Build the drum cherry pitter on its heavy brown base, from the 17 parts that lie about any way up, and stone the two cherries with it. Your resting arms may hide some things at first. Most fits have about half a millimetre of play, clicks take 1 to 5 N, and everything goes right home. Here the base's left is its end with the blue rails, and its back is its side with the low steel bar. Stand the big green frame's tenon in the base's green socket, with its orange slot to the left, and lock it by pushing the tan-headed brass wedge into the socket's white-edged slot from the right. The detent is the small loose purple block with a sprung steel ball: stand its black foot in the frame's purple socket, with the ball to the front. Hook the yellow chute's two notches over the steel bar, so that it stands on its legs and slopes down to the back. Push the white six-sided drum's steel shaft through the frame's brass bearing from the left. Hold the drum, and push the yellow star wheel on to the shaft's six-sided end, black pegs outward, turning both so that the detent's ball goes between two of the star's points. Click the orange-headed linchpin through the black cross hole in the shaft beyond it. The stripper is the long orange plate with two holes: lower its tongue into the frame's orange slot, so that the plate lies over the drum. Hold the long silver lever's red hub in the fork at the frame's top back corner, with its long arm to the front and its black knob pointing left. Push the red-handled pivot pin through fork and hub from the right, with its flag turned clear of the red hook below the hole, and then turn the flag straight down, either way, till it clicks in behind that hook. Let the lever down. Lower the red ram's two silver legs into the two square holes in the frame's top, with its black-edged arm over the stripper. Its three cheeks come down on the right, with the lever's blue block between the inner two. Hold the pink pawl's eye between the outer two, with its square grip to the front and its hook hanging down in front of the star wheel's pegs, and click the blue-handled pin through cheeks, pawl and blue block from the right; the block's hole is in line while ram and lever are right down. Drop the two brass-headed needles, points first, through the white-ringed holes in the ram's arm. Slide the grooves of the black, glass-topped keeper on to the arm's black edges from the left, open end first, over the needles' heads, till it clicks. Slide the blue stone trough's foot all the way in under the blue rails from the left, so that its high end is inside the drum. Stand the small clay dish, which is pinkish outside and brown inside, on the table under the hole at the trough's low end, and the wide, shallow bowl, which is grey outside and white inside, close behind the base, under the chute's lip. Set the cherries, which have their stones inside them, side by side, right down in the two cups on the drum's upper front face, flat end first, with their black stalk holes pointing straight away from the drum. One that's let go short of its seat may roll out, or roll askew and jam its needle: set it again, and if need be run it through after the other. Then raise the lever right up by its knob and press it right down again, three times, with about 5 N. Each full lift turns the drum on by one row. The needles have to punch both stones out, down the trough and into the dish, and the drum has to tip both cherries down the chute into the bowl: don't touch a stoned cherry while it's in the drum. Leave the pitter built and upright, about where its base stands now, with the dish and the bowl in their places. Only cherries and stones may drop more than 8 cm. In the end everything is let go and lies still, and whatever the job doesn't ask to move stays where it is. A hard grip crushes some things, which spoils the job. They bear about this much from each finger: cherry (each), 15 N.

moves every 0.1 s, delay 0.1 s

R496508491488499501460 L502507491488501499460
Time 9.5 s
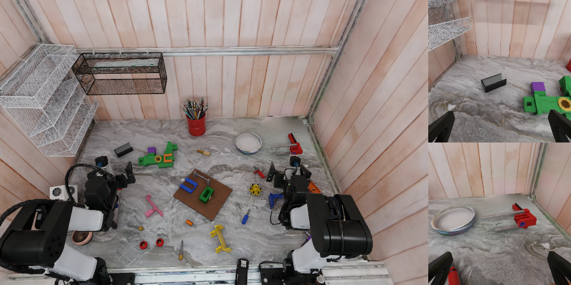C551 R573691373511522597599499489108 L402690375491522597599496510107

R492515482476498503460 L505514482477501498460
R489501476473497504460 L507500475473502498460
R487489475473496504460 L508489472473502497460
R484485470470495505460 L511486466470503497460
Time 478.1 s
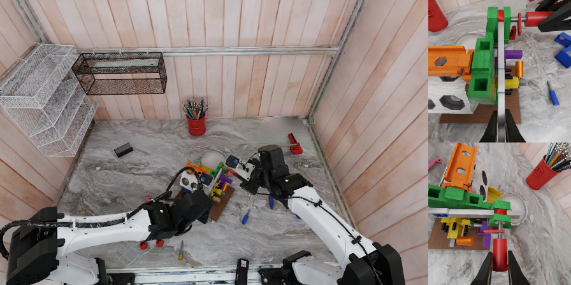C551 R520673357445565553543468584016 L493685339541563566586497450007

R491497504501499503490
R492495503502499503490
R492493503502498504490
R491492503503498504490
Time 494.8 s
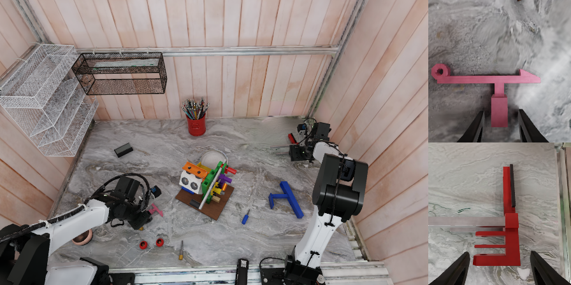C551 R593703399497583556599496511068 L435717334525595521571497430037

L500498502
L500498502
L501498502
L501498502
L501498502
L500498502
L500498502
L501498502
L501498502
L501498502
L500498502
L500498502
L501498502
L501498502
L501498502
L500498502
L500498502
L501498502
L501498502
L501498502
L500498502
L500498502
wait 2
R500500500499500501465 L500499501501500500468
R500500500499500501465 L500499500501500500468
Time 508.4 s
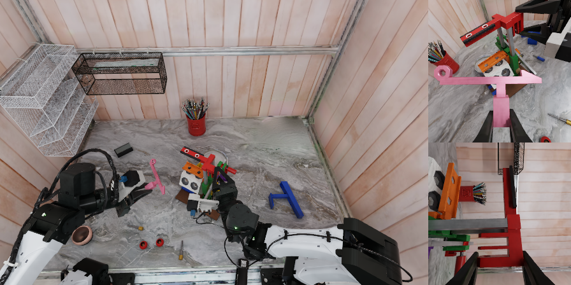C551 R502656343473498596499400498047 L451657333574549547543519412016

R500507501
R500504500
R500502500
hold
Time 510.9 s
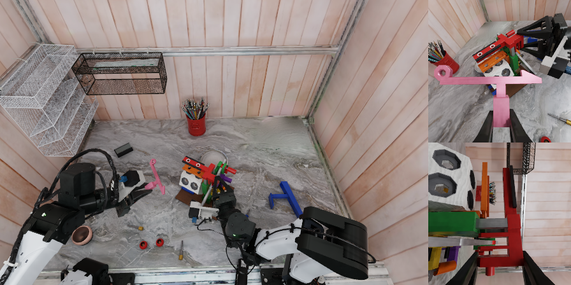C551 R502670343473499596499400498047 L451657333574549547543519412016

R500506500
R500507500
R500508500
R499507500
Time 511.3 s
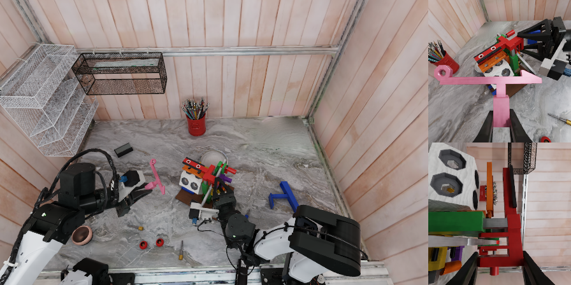C551 R502672343473499596499400498047 L451657333574549547543519412016

R499506500
R500506500
R500505500
R500506500
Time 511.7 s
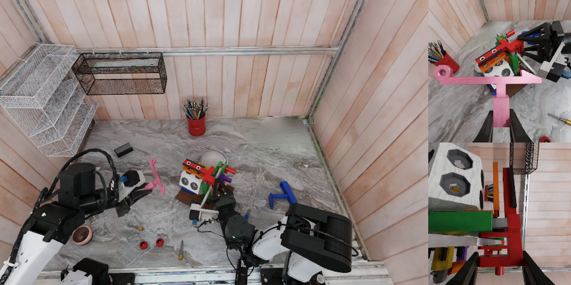C551 R502674343473499596498400498047 L451657333574549547543519412016

R500508500
R499507500
R500504500
hold
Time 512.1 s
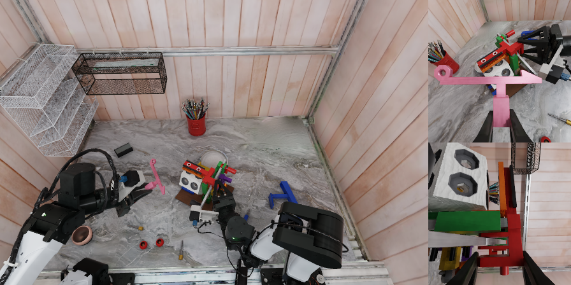C551 R502676343473499596498400498047 L451657333574549547543519412016

hold
hold
R500501500500500500514
R501502500499501500511
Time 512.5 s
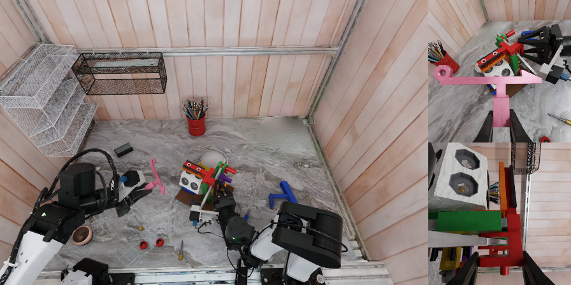C551 R502676343473499596499400498048 L451657333574549547543519412016

R504502491499501500508
R506505482
R511508472497501496500
R513508467496500494500
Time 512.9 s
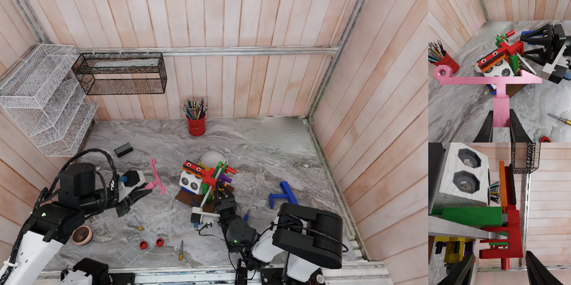C551 R503677338472499596498400499057 L451657333574549547543519412016

R516504469494497494500
R518504472492494493500
R518503476490493493500
R516508478488492490500
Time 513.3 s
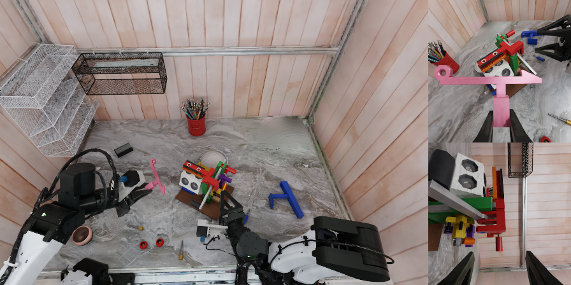C551 R509670329466499594505400501057 L451657333574549547543519412016

R515517479485491486500
R514523480483490483500
R514516478479487486470 L505495509514503509490
R516510475476485490470 L511490518527505517490
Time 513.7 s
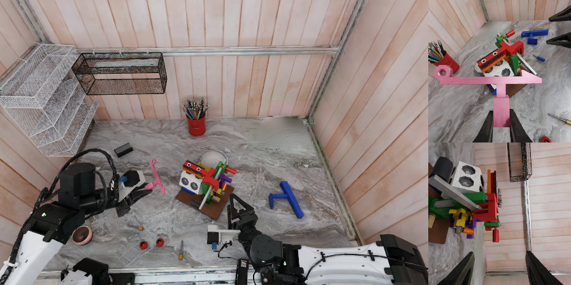C551 R514667324458509590505401512043 L451657333573549548543521412016

R516501469466481494484 L521490519539510524490
R516496463457477497500 L526492518545512528490
R512490461449476500500 L530498512547512528490
R511487461444477504500 L532504507547511527490
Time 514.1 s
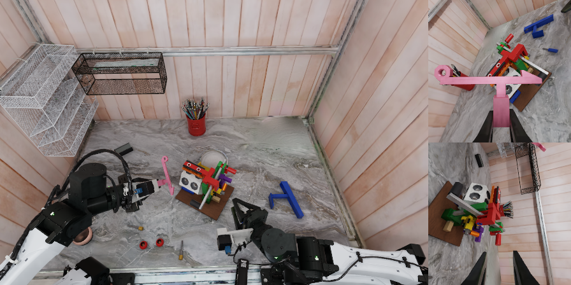C551 R517655318440528575509409541028 L461652335571545554520561424016

R506491467443482505500 L532510502543509523490
R498498468442483505500 L532509500540507520490
R490498473439487508500 L529506499534505515490
R487491475437491513500 L528502498531504512490
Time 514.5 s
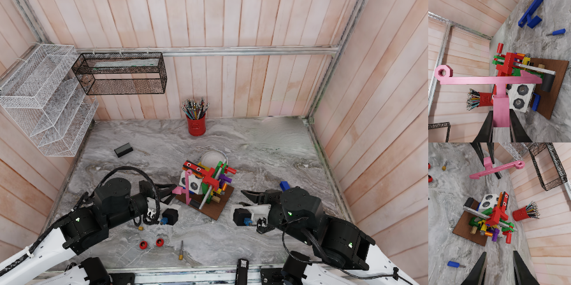C551 R521645321434552554515439578028 L474658331570540559492586450016

R481485480437496517500 L524500499526503509490
R478483484438499518500 L522500499522502507490
R474484489443502518500 L518504498516502506490
R473485495448504517500 L515507496511502505490
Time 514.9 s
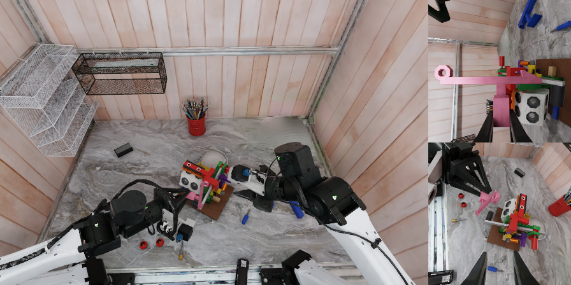C551 R514640327425562524524491597028 L482658329571533562482594470016

R476497495462504512500 L508507498506501503490
R480503494475503508500 L503507499504500502490
R485507488486500504500 L500506501
R486510485491498501500 L500507500
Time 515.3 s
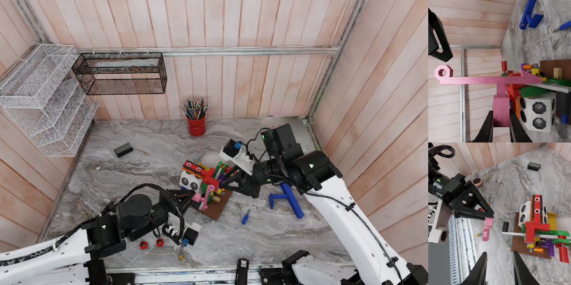C551 R508641330421560512529519594028 L485658328572531562480595475016

R491509486492497500500 L500507500
R496505489494498499500 L500508499
R500504492495499499500 L500509499
R501504491495499498500 L500509499
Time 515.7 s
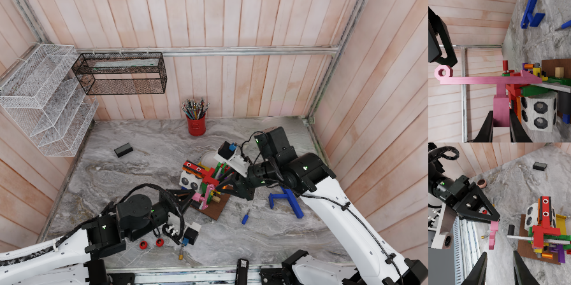C551 R505642329420559509527521594028 L484658328571531563481595476016

R501505491495499498500 L500509499
R501505491494499498500 L500509499
R501505491495499498500 L500509499
R501505491495499498500 L500508499
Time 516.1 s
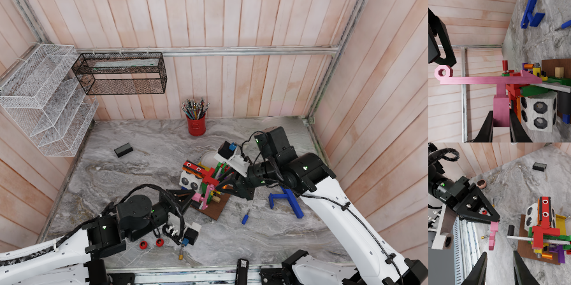C551 R505642329420559510527521594028 L484659328571531563480595476016

R501505491495499498500 L500504500
R501505491495499498500
R501505490495499498500
R502505491495499498500
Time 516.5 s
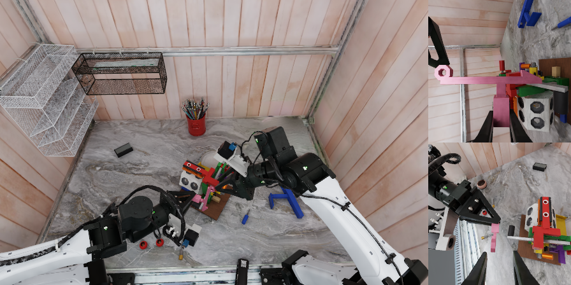C551 R505642329420559509527522594028 L484660328571532563479595476016

R502505493495499498500
R503504494496499498500
R502504494496499498500
R502503494497499499500
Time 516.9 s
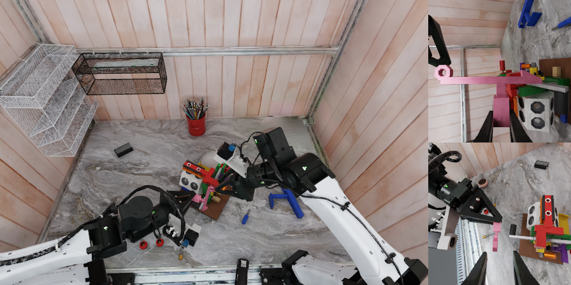C551 R505643328420560508527523594028 L485660328571532563479595476016

R502502495497499499500
R502502495497499499500
R502502495
R502502495497499499500
R502502495
R502501495
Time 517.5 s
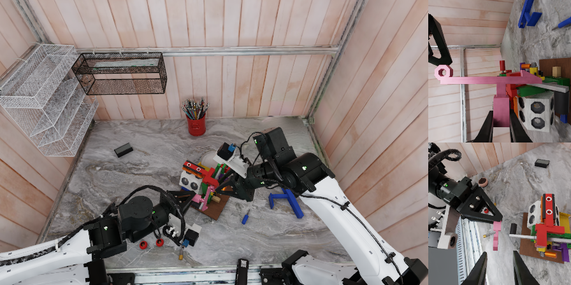C551 R505643328421560507527524593028 L485660328571532563479595476016

R501500496
R500499498
R500498499
R499498499
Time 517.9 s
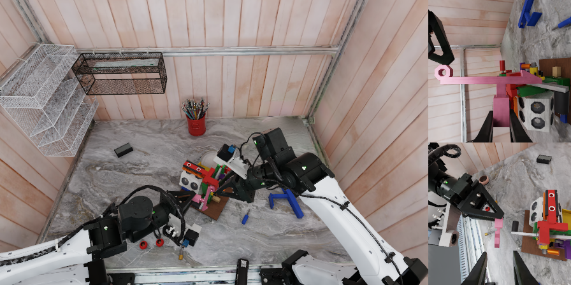C551 R506644327421561506527526593028 L485660328571532563479595476016

R499498499
R492502503501502501500
R487506506502504501500
R485508508502505501500
R487507509503505501500
R488503509504504501500
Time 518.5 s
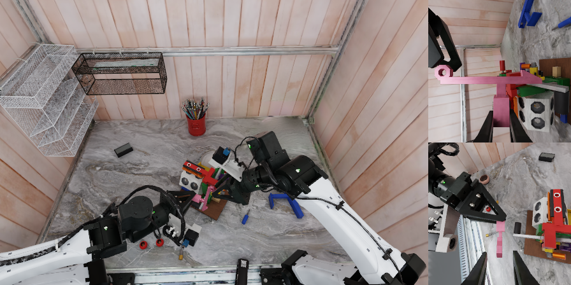C551 R502647327421562506528527592028 L485660328571532563479595476016

R489503507504503501500
R490504506503503501500
R493504507502503501500
R494503505502502501500
